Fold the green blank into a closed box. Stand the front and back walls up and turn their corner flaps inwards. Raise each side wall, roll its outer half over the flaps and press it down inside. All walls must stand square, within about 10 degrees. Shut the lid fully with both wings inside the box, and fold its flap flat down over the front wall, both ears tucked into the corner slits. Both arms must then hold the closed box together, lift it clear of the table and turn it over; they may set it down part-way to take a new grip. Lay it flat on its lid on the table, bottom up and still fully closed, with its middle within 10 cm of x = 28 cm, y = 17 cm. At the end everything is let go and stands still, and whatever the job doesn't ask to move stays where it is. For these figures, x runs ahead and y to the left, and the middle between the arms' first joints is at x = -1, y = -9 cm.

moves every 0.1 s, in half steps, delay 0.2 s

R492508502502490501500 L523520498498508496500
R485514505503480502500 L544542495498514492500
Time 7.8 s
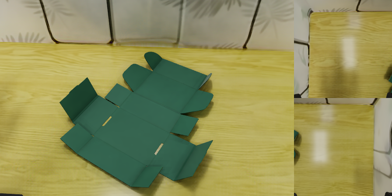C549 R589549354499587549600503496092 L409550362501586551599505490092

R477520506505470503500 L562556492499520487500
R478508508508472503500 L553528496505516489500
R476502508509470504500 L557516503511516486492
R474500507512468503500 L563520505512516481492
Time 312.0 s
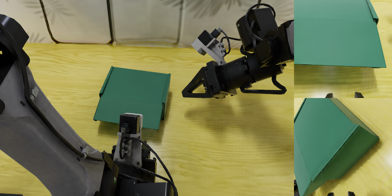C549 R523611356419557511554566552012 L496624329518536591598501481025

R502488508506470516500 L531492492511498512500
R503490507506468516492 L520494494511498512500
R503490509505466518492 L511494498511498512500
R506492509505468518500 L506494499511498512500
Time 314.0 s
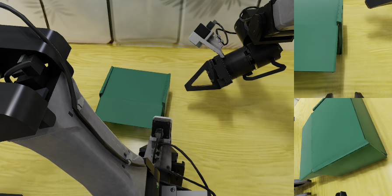C549 R524611361412547491528566569000 L506623329515532594598506482025

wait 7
L495504504
L492504512
L494504517
L499500521
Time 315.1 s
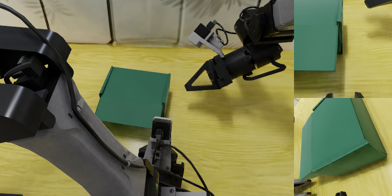C549 R524611361412547491529566569000 L505624329515532594598510481025

L507496530498498492500
L511494538497498491500
L514492533497498491500
L518494528495500490500
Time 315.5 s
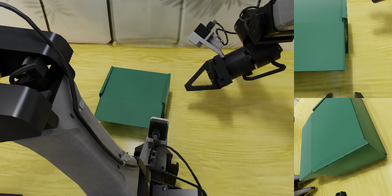C549 R524611361412547491529566569000 L504625332514532594598512481025

L520494525495500490500
L517496525495500490500
L515496521495500490500
L516498513494502491500
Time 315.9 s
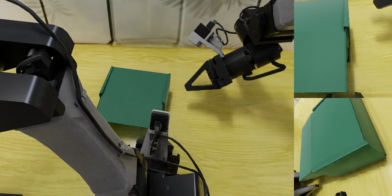C549 R524611361412548491529566569000 L505625336513531594598512482025

L517500506494502491500
L518500505494502491500
L518500505494500491500
L518500505492500490500
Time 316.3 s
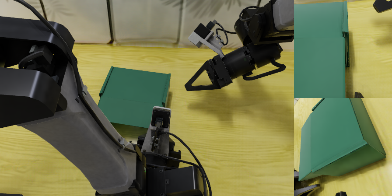C549 R524611361413548491529566569000 L505624336514531594598512482025

L518500505492500490500
L521500504492500490500
L521500504494500491500
L523498505494500491500
L523498505494500491500
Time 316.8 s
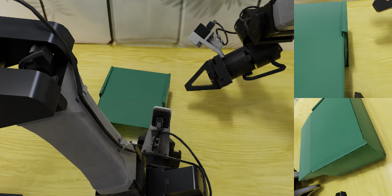C549 R524611361413548491529566569000 L505624336514531594598512481025

L523500505494500491500
L521500504494500491500
L521502504494500491500
L521502504494500491500
L524502503494500491500
L519502503495500492500
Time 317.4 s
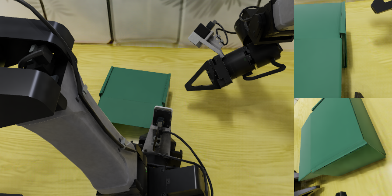C549 R524611361413548491529566569000 L506624336515531594598511481025

L509504504496500495500
L505504503
L505504503
L505504503
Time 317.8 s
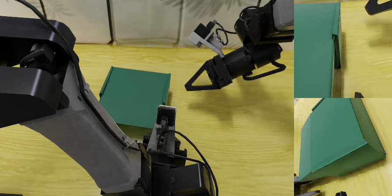C549 R524611361413548491529566569000 L508624336515532594598509481025

L505502503
L506500502
L504498500
L504498500
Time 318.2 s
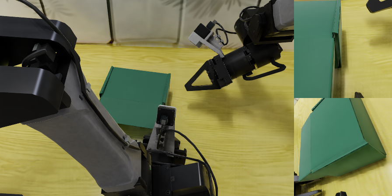C549 R524611361413548491529566569000 L508625337515533593598508481025

hold
hold
hold
hold
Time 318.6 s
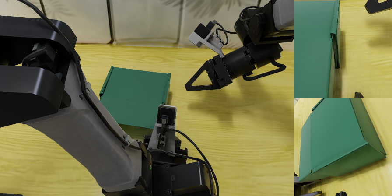C549 R524611361413548491529566569000 L509625336516533593598507481025

hold
hold
hold
L500500500
hold
L503500499
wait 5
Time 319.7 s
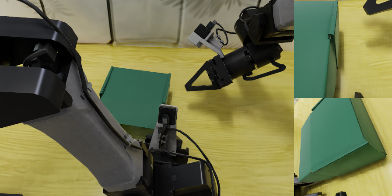C549 R524611361413548491529566569000 L509625337516533593598506481025

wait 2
L496500500
L493500500
L488500500
L486500500
L483500489
L480500480
L478500472
L475498465
L465490454
L455480447
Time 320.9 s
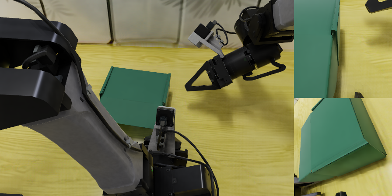C549 R524611361413548491529566569000 L508626333516534593598505481025

L425450461505498503500
L401420479506496502500
L389412507506496502500
L394420520506496502500
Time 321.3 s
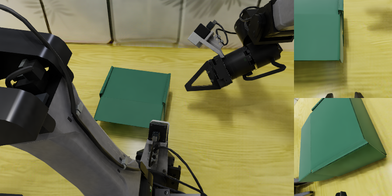C549 R524611361413548491529566569000 L501623327517536592598506480025

L399438528507498504500
L423458524507500507500
L425470532507500507500
L431478534507502507500
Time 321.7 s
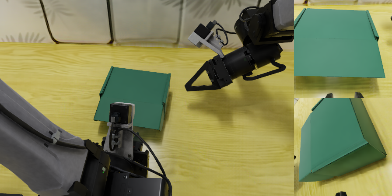C549 R524611361413548491529566569000 L487613330516535592598503482025

L431480537507502504500
L450478530
L471482519504504498500
L479490515
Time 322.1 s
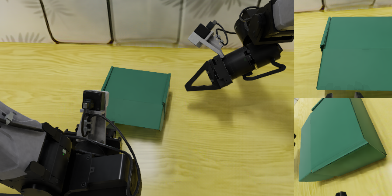C549 R524611361413548491529566569000 L476612335513534593598508483025

L480496513
L479498515
L487496509500504496500
L491494506499504494500
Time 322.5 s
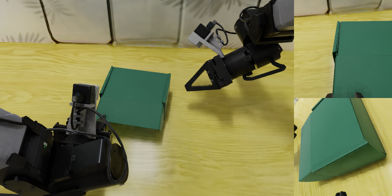C549 R524611361413548491529566569000 L472612338513533593598510483025

L491494506499504494500
L485496509499504494500
L482498510500504496500
L487498509500504496500
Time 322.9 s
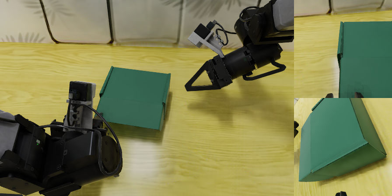C549 R524611361413548491529566569000 L471612339513533593598509483025

L495496504502504494500
L500492500500504493500
L499494497500504493500
L497494498
